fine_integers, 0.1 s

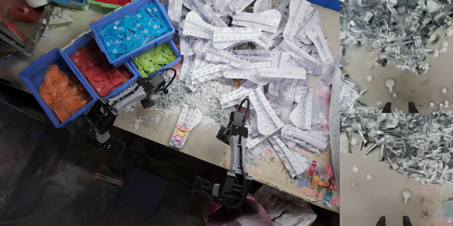R 269 -244 66, -3 5 -100, -6 -100 -5, 18. L 281 195 54, -7 5 -100, -69 -72 1, 18. Camera 51 -40 1408, 16 7 -98, 41 -91 0
26927,-24369,6610,-30905,990,500,1784,28096,19508,5367,-28904,11623,1364,1795

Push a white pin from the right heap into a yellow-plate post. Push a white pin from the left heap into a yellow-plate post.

26057,-25411,4382,-31310,1197,1276,1906,29006,20130,4358,-28816,11520,1172,1836
